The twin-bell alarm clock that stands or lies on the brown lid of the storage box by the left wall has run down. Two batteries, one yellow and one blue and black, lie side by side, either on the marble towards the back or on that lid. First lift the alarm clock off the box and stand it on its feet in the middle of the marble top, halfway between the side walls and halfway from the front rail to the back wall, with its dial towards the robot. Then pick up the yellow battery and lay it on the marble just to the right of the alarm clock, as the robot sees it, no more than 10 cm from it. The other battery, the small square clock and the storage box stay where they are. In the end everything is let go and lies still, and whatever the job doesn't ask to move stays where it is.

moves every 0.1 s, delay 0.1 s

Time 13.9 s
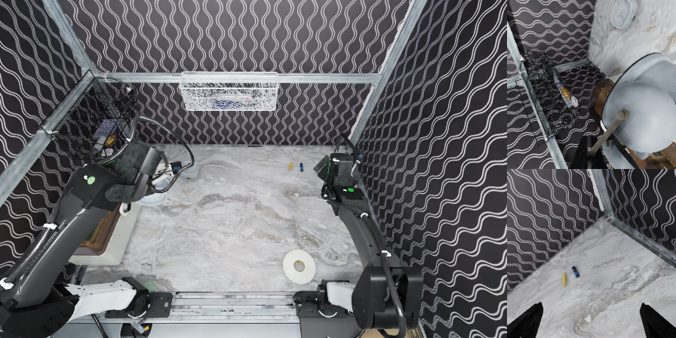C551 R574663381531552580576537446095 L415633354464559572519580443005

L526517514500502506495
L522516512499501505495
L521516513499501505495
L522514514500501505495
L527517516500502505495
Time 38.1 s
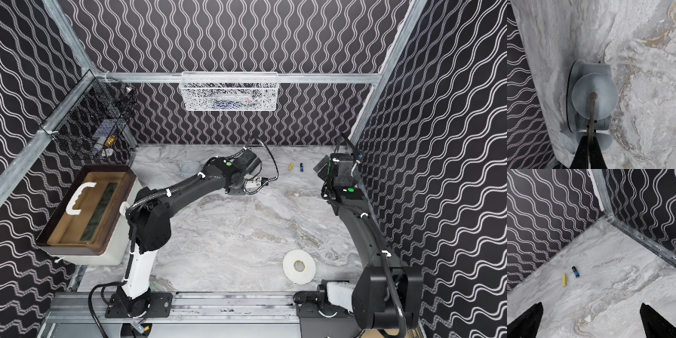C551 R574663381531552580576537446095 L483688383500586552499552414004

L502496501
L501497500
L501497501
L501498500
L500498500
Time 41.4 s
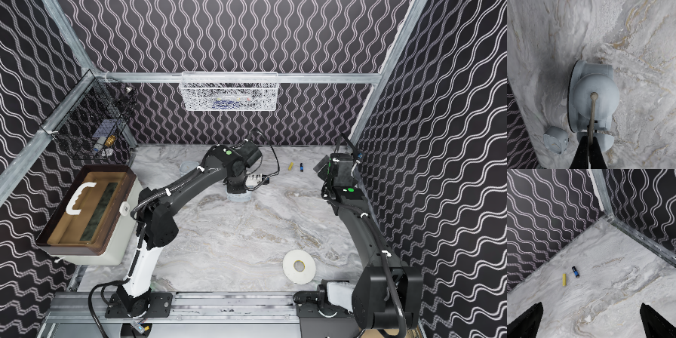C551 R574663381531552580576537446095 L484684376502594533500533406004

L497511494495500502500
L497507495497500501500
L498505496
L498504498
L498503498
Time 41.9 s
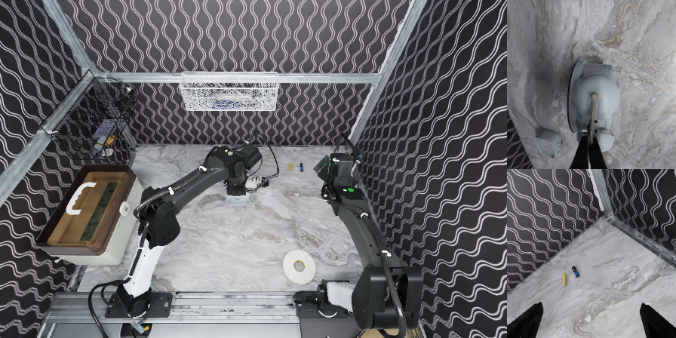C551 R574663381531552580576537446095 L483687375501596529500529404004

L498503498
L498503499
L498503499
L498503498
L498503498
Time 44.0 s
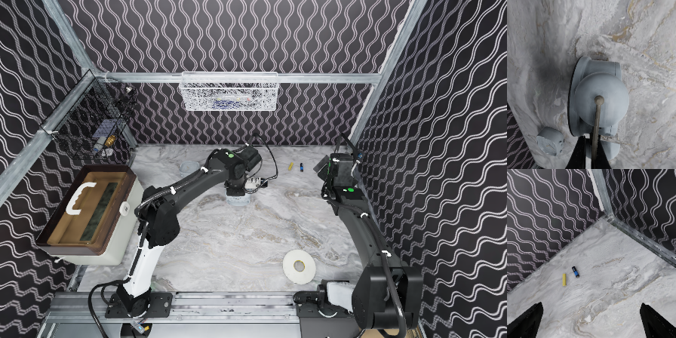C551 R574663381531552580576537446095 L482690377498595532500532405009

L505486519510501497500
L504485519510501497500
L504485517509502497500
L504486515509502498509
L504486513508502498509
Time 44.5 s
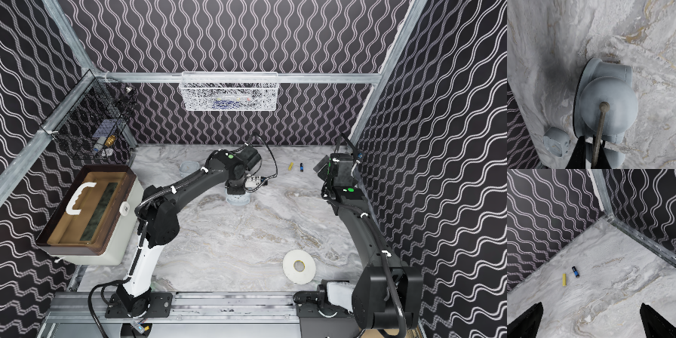C551 R574663381531552580576537446095 L482690381498593537500537407010

L503486511507501498515
L503486509506501498511
L502486508506501498506
L503486508506501498500
L503486507505501498500
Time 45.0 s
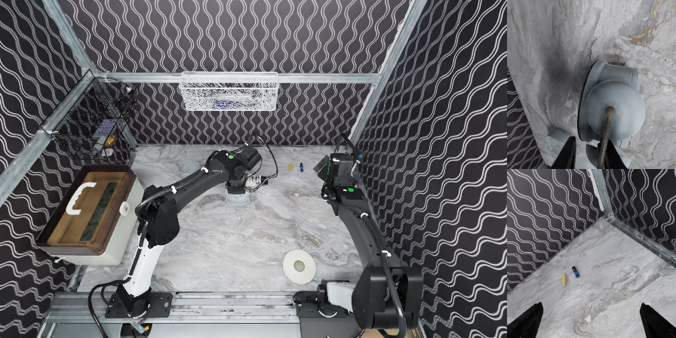C551 R574663381531552580576537446095 L483690382498592540500540408027

L503485507505501498500
L503486505504501498500
L503487505504501497500
L503487504503500497500
L503489503502500497500
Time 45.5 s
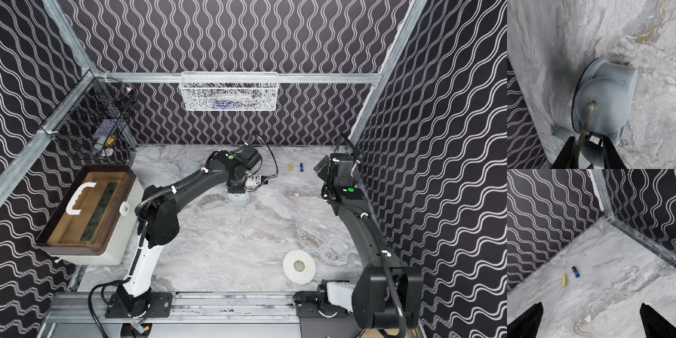C551 R574663381531552580576537446095 L483689383498591542499542409027

L502493501
L501498499
L500501498
L500502498
L500502498
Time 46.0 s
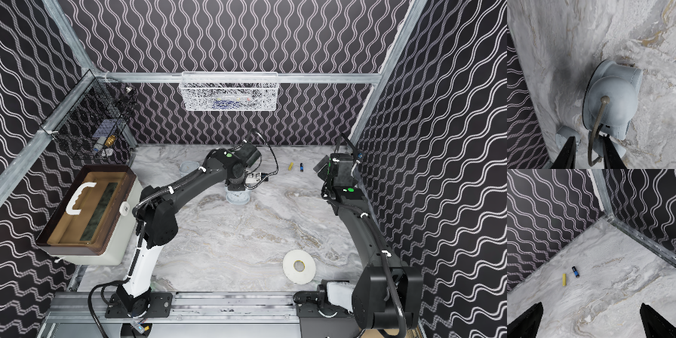C551 R574663381531552580576537446095 L483687384500590544500544410027

L500502499
L500502499
L499502499
L499502499
L499502499
L499502499
L499500498
L500498498
L500493496
L500487495
L498479492502500500500
L496474489503499500500
L486470484506498500500
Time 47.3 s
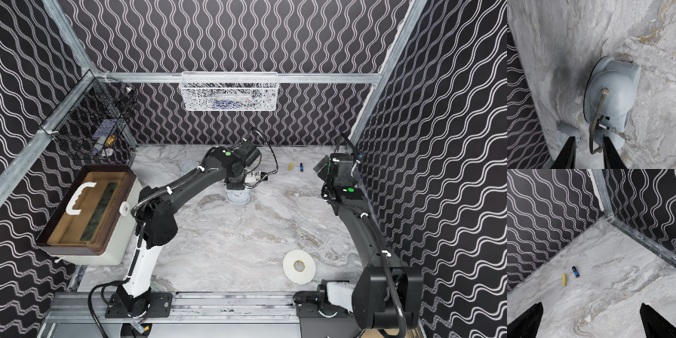C551 R574663381531552580576537446095 L482683383500590544500544410027

L477470482508497500500
L467477480508497501500
L466482485510496501500
L470490491509497500500
L469494495509497501500
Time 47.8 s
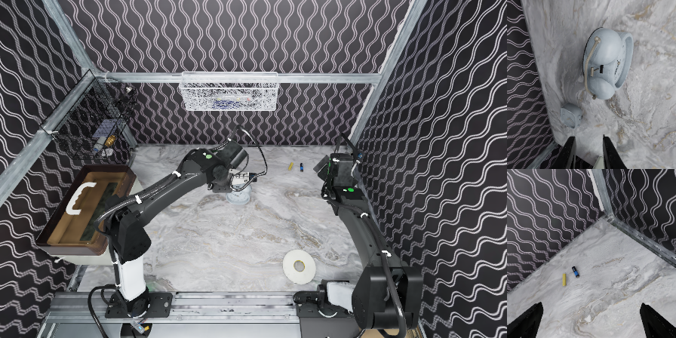C551 R574663381531552580576537446095 L471672374499587550502550413027

L465495497509497500500
L464496497508498501500
L463494497508498501500
L465494497508499500500
L466497497508499501500
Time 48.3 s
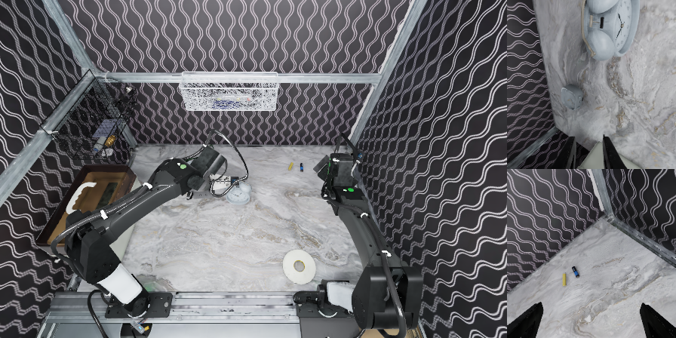C551 R574663381531552580576537446095 L455670370497583556505556418027

L477499499506500501500
L483499501505500501500
L486500502504501501500
L484503501503500501500
L485502500503500501500
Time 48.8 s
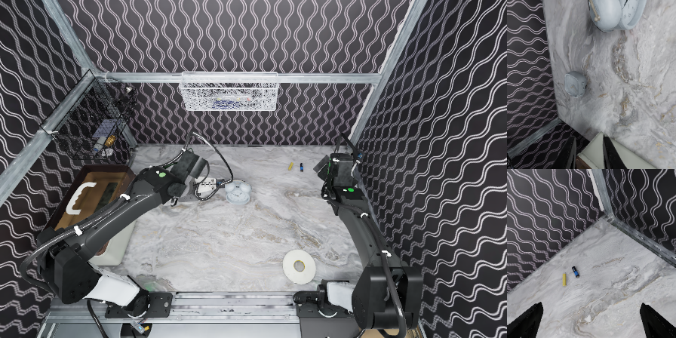C551 R574663381531552580576537446095 L445668367496579561506561421027

L490502500503501501500
L493503501
L494503501502501500500
L494503502
L494503501
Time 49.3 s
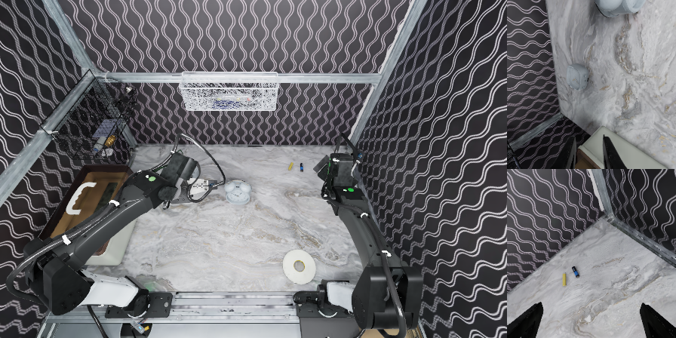C551 R574663381531552580576537446095 L439667366495578563506563423027

L495503501502500500500
L498505502
L501505502
L502505504
L502505504
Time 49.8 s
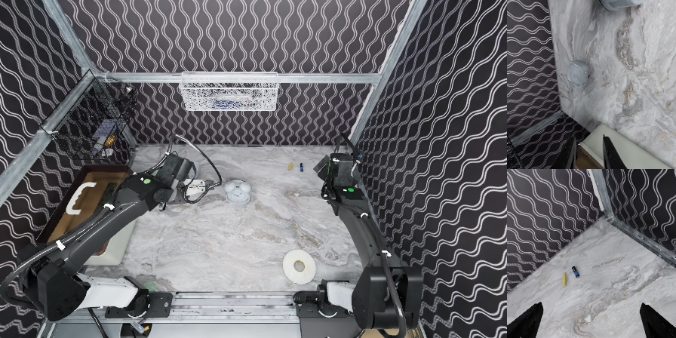C551 R574663381531552580576537446095 L437666365495577564506564424027

L502505503
L502505503
L501504503
L501503502
L501503502
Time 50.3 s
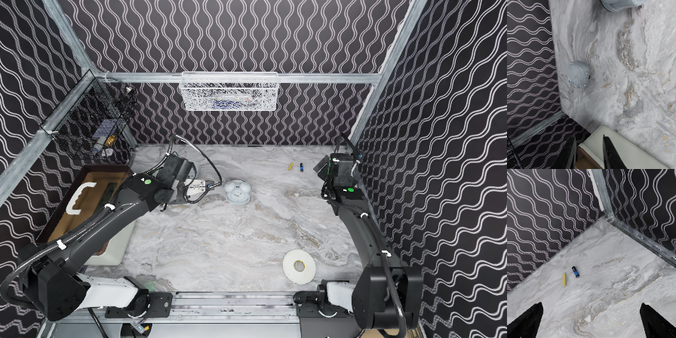C551 R574663381531552580576537446095 L437667366495576565506565424027

L501503501
L500502500
L500503500
L500502500
L500503500
L500502500
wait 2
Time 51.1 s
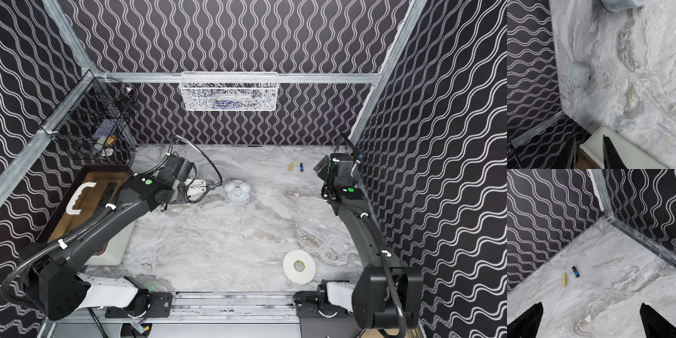C551 R574663381531552580576537446095 L437667366495576565506565424027

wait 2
R497504503500500499500
R493508506499499498500
R487517514498498496487
R480526521497497494487
R482524519497498494493
R483524519498498493487
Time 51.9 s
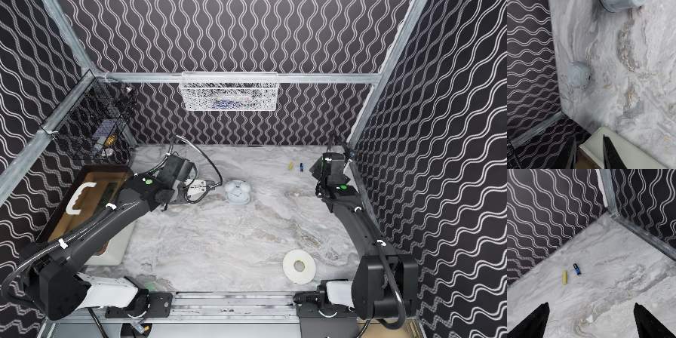C551 R570668385530554579578534448083 L438668366495576565506565424027

R483523520499498492487
R480526524498497491493
R485521518498498492500
R485519518499499492487
R484515522501499492487
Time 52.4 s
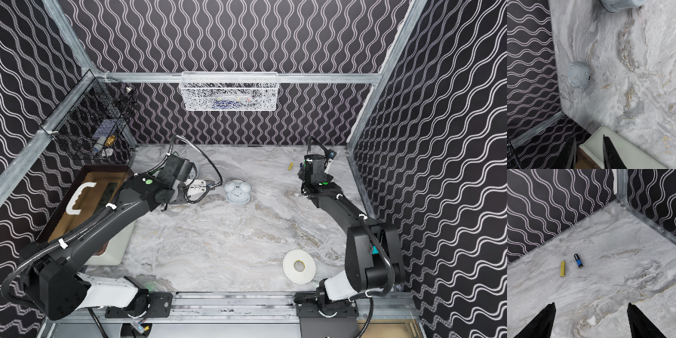C551 R562680392530556577583524450068 L438668366495576565506565424027

R479519527500498491493
R484513522501498493500
R486511522501498493491
R485510525502498493491
R480517530501498493494
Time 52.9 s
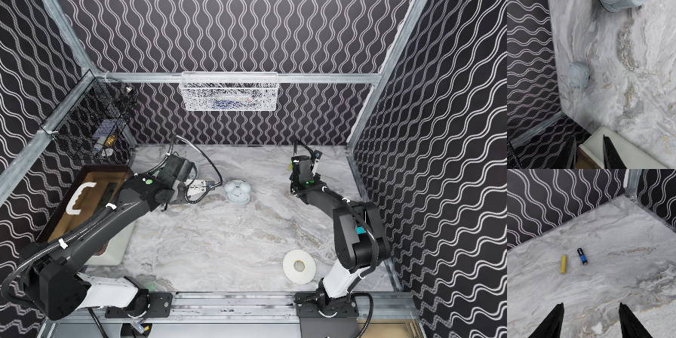C551 R555689399532556576586516452053 L437668366495576564506565424027

R477525531499497492492
R479526530499497492492
R480524530500498492500
R482522530501498493493
R484521529501498493493
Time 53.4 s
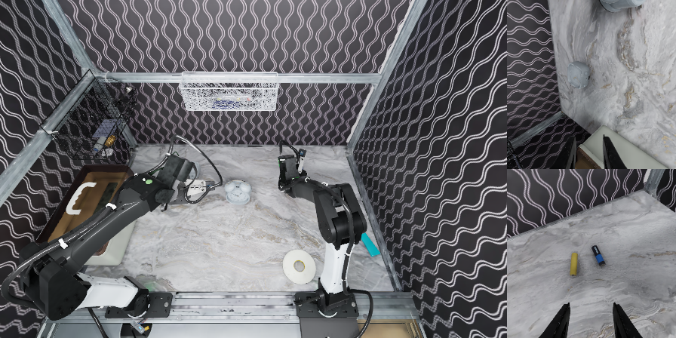C551 R547701410533557576590507456041 L437668366495576564506565424027

R487519525500498494500
R490513519500499495500
R493511516500499496500
R494509514501499496500
R495510513500499496500
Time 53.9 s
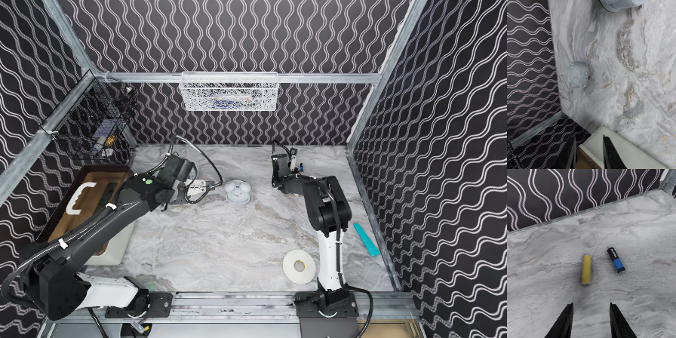C551 R543707418533556576591503458036 L437668366495576564506565424027

R496511511500500496500
R496510510500500497500
R496508509
R496508508
R497508508
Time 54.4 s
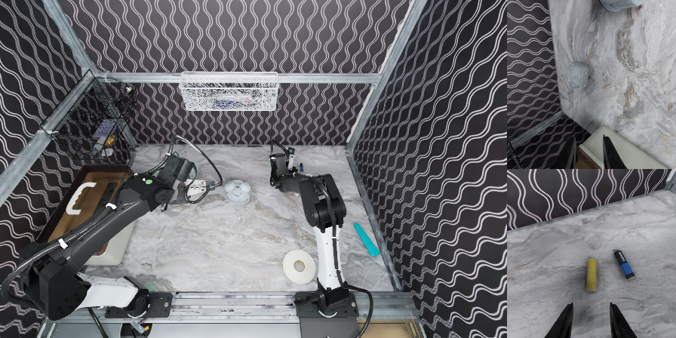C551 R542710422534555576591501459036 L437668366495576564506565424027

R497508508500500497500
R498507506
R498505504
R499504502
R499503502
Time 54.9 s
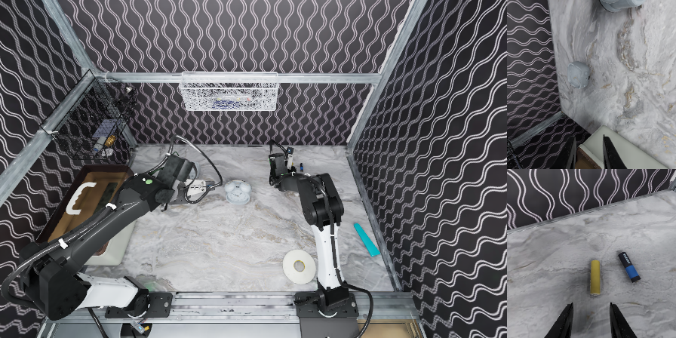C551 R542712423534555576591500459036 L437668366495576564506565424027

R499503502
R499503502
R498503501
R498503501
R498501500
hold
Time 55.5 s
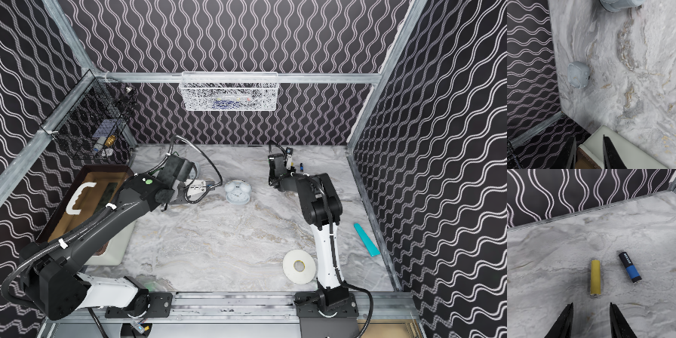C551 R541713424535555576591499459036 L437668366495576564506565424027

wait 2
R502502502
R504504504
R508510508
R512516512
R510514509
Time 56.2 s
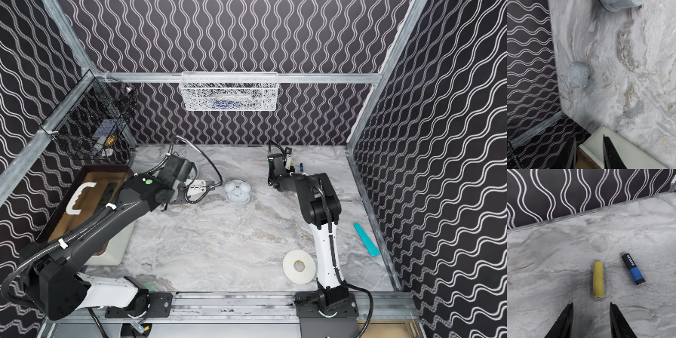C551 R541714425535554577591498459036 L437668366495576564506565424027

R511513510
R509510511
R506509513
R506509510
R506509508499498502495
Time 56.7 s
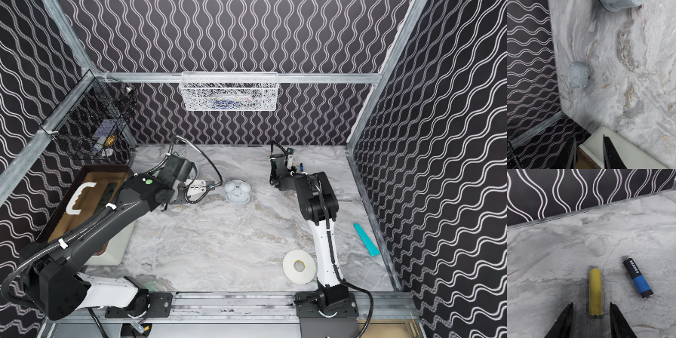C551 R544719429536553576591498458036 L437668366495576564506565424027

R505509508499498502495
R505508509499499502494
R505508508
R505508505
R505508503
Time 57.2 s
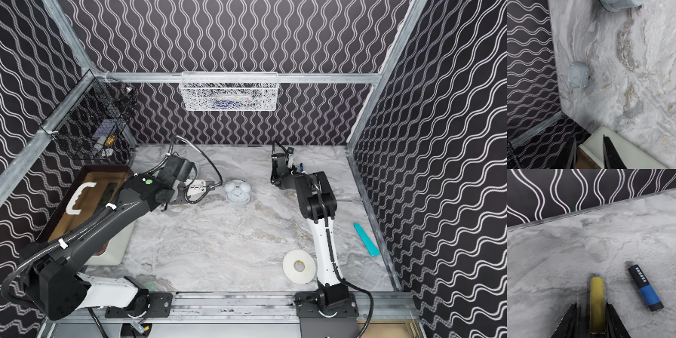C551 R545720432536553577591498459029 L437668366495576564506565424027

R504507502
R503506502
R503505501
R503505500
R503505500
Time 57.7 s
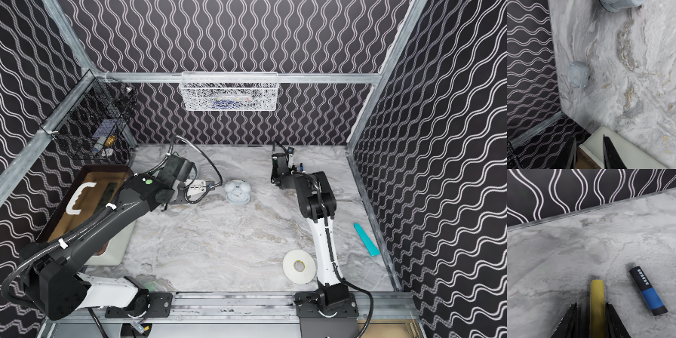C551 R546721433536553577591498459029 L437668366495576564506565424027

R503505500
R503505500
R502504499
R500503499
R500503499
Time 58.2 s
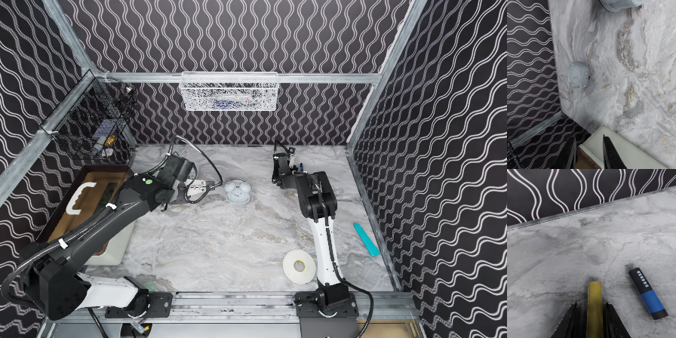C551 R547721433535554576591499459029 L437668366495576564506565424027

R500503499
R500503499
R500502498
R500502498
R500503498
R500502498
R500502498
R500502498
R501502498499500500495
R502502498499500500495
